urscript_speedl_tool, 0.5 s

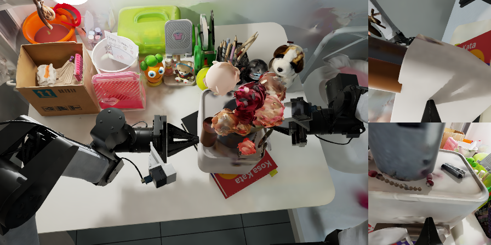R 190 610 267, -94 32 9, 4 -15 99, 0. L 27 611 227, 100 4 2, -3 95 -31, 0. Camera 728, 1 91 40, 100 -1 0

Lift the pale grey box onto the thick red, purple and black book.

speedl(in_tool([0.006, 0.013, 0.016, 0.13, 0.06, 0.14]), a=5) # right
rq_move(255) # right
speedl(in_tool([0.030, -0.004, 0.017, 0.04, -0.15, 0.04]), a=5) # left
rq_move(255) # left
